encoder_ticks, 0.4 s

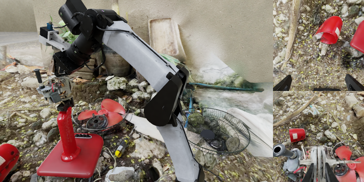R joints 31 115 148 -73 -12 -10, 401 -16 397, 53 57 -63, 73 -68 -1, 20. L joints 14 77 96 -84 5 12, 273 352 310, 43 1 -90, 0 -100 -1, 95. Camera -107 -39 571, 77 -41 -49, -47 -88 0
2405,3358,3729,1218,1910,1932,20,2205,2927,3142,1095,2109,2189,95

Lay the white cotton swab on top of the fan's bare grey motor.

2382,3262,3691,1232,1881,1931,34,2205,2927,3142,1095,2109,2189,95
